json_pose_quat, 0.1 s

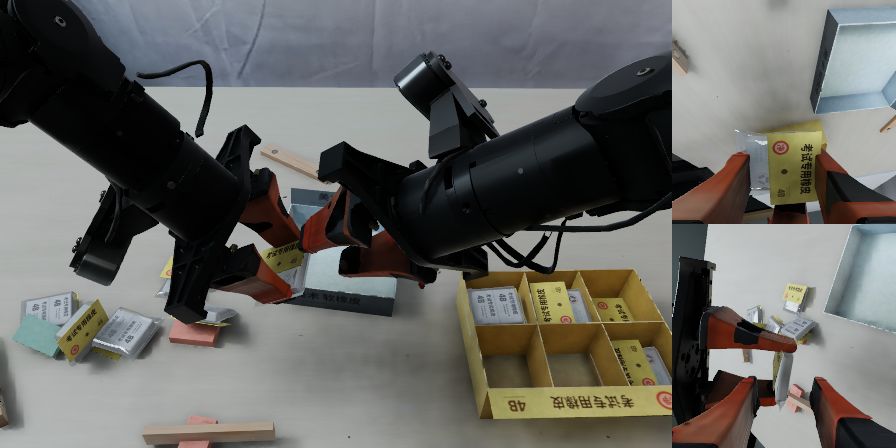R 287 -4 156, 22 75 -63, 13 -66 -74, 39. L 292 40 128, 3 -59 -81, 98 -13 12, 42. Camera -11 -12 476, 71 2 -71, 2 -100 -1
{"right": {"position": [0.287, -0.004, 0.156], "rotation": [0.412, -0.902, -0.015, -0.127], "gripper": 0.039}, "left": {"position": [0.292, 0.040, 0.128], "rotation": [0.245, 0.726, 0.614, -0.189], "gripper": 0.042}}

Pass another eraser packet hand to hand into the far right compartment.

{"right": {"position": [0.283, -0.001, 0.151], "rotation": [0.424, -0.899, 0.005, -0.105], "gripper": 0.040}, "left": {"position": [0.287, 0.027, 0.147], "rotation": [0.255, 0.729, 0.606, -0.192], "gripper": 0.000}}
